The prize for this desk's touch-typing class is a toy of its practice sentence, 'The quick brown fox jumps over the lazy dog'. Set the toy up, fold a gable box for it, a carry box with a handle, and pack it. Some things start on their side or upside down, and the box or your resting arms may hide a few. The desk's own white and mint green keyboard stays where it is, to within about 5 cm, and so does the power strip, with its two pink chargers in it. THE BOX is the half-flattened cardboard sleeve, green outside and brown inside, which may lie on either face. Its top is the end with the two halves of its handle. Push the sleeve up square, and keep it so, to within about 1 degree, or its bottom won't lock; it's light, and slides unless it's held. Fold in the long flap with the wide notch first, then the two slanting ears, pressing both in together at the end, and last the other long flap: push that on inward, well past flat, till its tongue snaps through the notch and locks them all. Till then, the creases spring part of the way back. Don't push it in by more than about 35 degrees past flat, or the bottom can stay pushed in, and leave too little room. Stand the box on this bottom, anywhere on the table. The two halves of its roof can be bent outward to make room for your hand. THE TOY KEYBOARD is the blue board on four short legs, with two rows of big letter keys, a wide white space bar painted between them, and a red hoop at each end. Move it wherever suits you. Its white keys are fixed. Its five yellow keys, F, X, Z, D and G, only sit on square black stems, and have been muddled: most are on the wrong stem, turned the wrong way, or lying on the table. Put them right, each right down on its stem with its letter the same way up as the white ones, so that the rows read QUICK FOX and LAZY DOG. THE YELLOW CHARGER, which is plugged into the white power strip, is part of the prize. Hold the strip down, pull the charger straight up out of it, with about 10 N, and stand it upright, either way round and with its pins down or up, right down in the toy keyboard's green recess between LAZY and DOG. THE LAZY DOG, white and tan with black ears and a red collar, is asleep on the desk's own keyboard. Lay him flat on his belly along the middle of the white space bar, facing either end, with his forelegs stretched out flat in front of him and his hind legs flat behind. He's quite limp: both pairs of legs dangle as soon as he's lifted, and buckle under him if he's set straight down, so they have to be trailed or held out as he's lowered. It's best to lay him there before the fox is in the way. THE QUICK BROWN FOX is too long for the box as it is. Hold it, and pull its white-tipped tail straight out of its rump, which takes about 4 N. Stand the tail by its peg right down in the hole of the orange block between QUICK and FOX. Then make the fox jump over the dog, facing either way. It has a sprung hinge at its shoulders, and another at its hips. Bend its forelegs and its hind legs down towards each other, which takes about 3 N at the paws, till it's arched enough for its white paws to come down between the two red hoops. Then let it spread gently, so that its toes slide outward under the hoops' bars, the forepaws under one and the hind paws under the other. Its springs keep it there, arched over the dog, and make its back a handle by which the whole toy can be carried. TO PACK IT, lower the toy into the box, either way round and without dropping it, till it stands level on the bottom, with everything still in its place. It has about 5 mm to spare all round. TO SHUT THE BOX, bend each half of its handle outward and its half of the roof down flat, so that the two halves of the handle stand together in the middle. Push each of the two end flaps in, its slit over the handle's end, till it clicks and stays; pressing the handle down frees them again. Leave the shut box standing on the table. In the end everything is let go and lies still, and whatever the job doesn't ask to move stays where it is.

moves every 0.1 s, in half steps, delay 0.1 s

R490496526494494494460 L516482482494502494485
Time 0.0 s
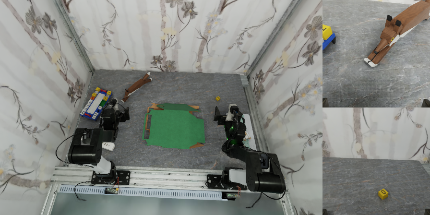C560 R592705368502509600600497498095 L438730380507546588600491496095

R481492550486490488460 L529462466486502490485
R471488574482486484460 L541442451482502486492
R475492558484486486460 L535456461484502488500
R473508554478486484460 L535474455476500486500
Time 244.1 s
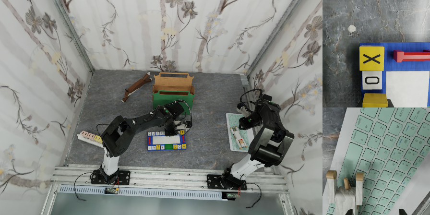C560 R622729349498600506595500532044 L520733341528596498502498400022

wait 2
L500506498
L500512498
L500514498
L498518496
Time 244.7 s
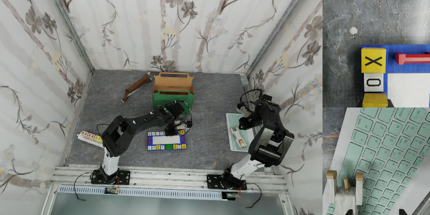C560 R622729349498600506595500532044 L521733341529596499502498400022

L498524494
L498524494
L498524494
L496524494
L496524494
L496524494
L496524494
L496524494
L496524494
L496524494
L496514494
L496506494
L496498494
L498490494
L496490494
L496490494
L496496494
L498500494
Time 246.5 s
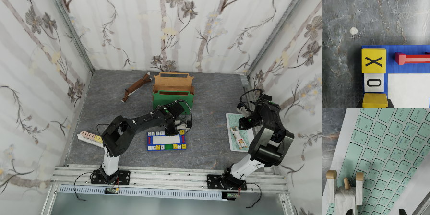C560 R622729349498600506595500532044 L521733341529596499502498400022

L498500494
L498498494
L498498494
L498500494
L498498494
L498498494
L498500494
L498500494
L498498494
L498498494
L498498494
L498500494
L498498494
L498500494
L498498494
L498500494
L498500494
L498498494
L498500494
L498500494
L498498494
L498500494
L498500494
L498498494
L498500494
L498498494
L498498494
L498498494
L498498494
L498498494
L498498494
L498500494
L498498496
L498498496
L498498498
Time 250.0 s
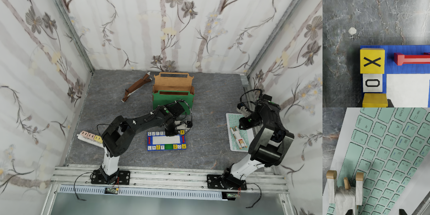C560 R622729349498600506595500532044 L521733341528596498502498400022

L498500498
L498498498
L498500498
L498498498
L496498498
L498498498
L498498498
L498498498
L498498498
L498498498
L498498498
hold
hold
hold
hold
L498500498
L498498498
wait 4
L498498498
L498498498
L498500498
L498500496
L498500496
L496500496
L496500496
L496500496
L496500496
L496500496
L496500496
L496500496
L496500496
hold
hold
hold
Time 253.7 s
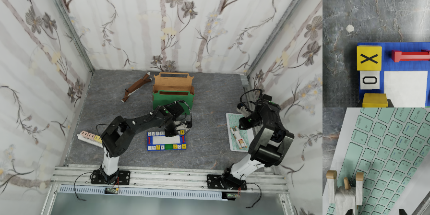C560 R622729349498600506595500532044 L520733340528596498502497400022

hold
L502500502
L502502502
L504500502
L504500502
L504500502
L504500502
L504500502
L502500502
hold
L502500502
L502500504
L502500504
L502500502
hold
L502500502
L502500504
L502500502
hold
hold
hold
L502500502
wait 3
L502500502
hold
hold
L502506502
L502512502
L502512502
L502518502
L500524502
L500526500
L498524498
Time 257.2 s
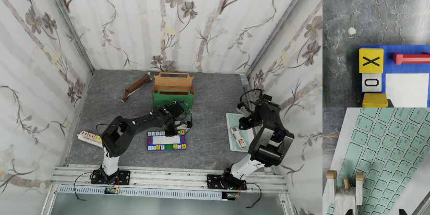C560 R622729349498600506595500532044 L521733341529596499502498400022

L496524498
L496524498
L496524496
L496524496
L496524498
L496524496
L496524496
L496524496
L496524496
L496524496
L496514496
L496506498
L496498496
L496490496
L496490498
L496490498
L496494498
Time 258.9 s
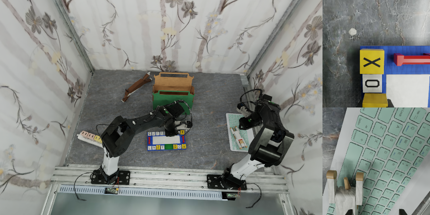C560 R622729349498600506595500532044 L521733341529596499502498400022

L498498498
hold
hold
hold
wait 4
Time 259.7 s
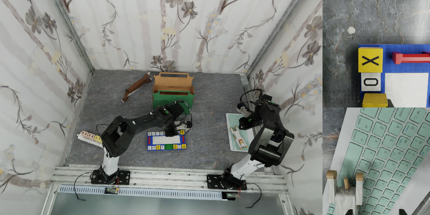C560 R622729349498600506595500532044 L520733340528596498502498400022

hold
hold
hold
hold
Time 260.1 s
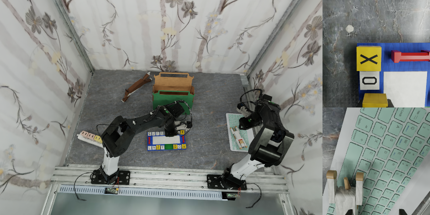C560 R622729349498600506595500532044 L520733340528596498502497400022

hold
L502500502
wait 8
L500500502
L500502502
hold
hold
